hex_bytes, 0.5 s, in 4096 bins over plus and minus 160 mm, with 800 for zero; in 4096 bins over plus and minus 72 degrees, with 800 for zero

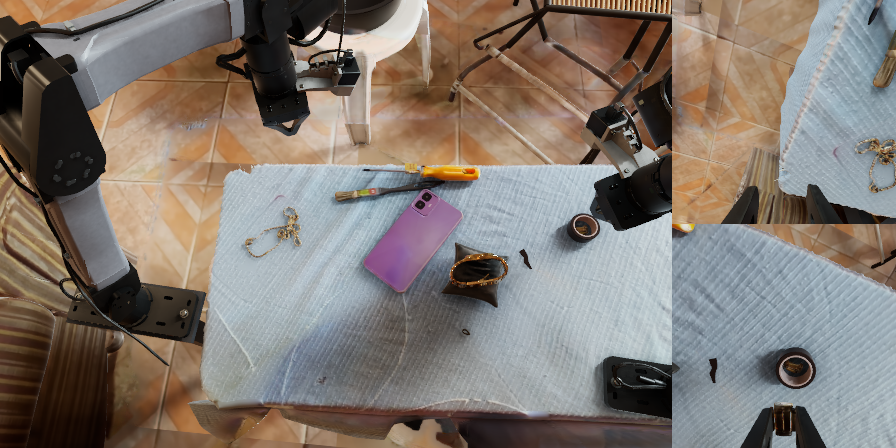R 318 620 256, -12 97 19, 93 4 36, 17. L -122 609 412, 0 100 0, 27 0 -96, 33. Camera 718, -7 93 36, 100 8 0

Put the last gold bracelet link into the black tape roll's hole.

71C7FAA6A7FC7BB805E63800800800800800800A2D
